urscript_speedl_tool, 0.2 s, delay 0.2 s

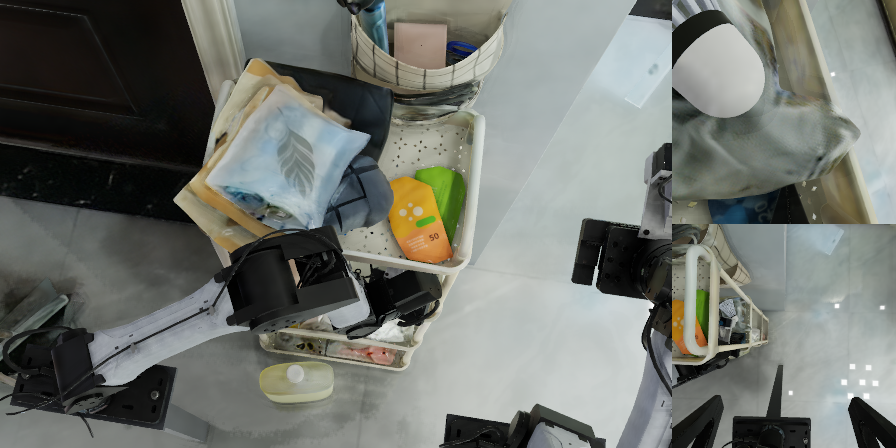R 311 792 239, 6 89 45, 99 1 -15, 94. L 135 1279 321, 45 81 38, 86 -28 -42, 0. Camera 1299, 0 95 32, 100 0 0

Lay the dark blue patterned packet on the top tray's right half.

speedl(in_tool([0.000, 0.000, 0.000, 0.00, 0.00, 0.00]), a=5) # right
rq_move(1) # right
speedl(in_tool([0.006, -0.039, -0.004, 0.21, 0.07, -0.05]), a=5) # left
rq_move(255) # left
